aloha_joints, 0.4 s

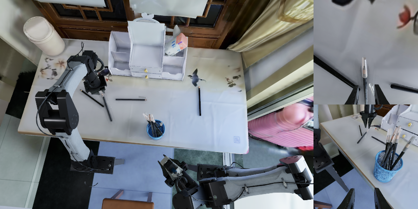R joints 108 56 31 -16 51 34, 46 -27 166, 59 69 -42, 76 -65 1, 30. L joints 3 119 91 -69 4 -23, 362 318 44, -12 -7 -99, 44 -90 1, 25. Camera 51 0 885, 30 2 -95, 8 -100 0
[0.055, 2.069, 1.584, -1.208, 0.061, -0.405, 0.27, 1.888, 0.981, 0.544, -0.284, 0.893, 0.589, 0.32]

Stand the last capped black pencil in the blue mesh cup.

[0.055, 2.071, 1.574, -1.195, 0.049, -0.398, 0.28, 1.888, 0.981, 0.544, -0.284, 0.893, 0.589, 0.32]
